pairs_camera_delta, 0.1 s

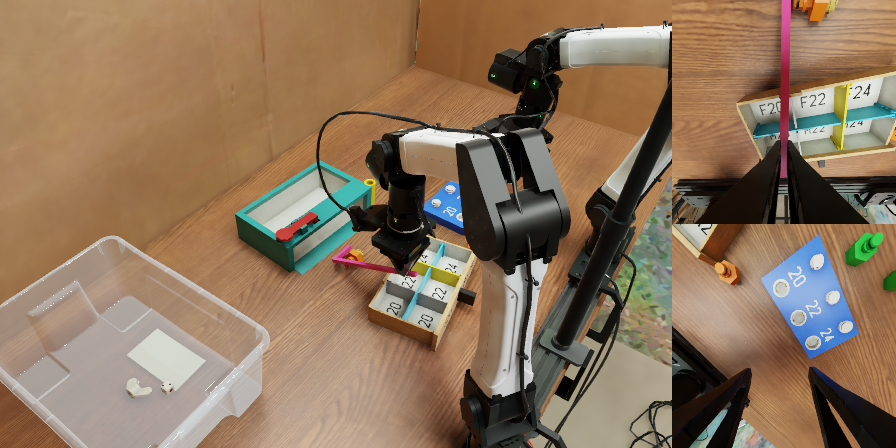R 364 -124 1111, -8 77 63, -33 -62 71, 59. L 118 78 938, 5 77 64, 64 -52 57, 7. Camera 779, 0 -75 -66

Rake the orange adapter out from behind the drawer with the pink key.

R: position x=+0 y=+0 z=+0 rotation rx=+0.1 ry=+0.0 rz=+0.0 grip=+1 | L: position x=-6 y=-6 z=-6 rotation rx=+6.6 ry=-9.3 rz=+5.2 grip=-7
